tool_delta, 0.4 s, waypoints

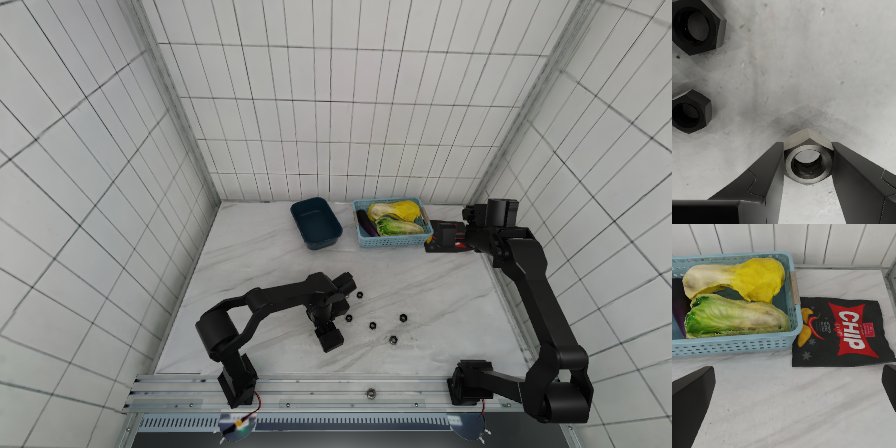R 371 587 494, 0 64 77, 100 -1 1, 86. L -28 846 311, -3 100 -3, 45 -1 -89, 19. Camera 880, 2 75 66, 100 -2 0

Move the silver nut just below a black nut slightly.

L471460470499500478481
